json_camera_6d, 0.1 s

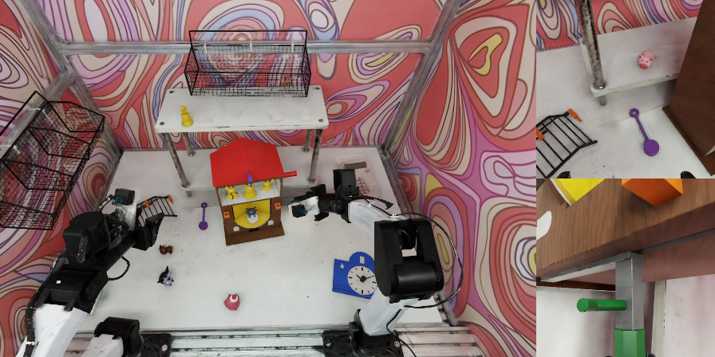R 99 74 913, -71 2 71, -14 -98 -12, 14. L -307 94 723, 23 -42 88, 97 19 -16, 55. Camera 873, -1 -63 -78
{"right": {"position": [0.099, 0.074, 0.913], "rotation": [-0.692, 0.183, -0.698, -0.143, -0.983, -0.116], "gripper": 0.014}, "left": {"position": [-0.307, 0.094, 0.723], "rotation": [0.099, -0.886, -0.453, 0.969, 0.190, -0.159], "gripper": 0.055}}

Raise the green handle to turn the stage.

{"right": {"position": [0.098, 0.069, 0.906], "rotation": [-0.687, 0.189, -0.702, -0.149, -0.982, -0.118], "gripper": 0.009}, "left": {"position": [-0.307, 0.094, 0.723], "rotation": [0.099, -0.886, -0.453, 0.969, 0.190, -0.160], "gripper": 0.056}}
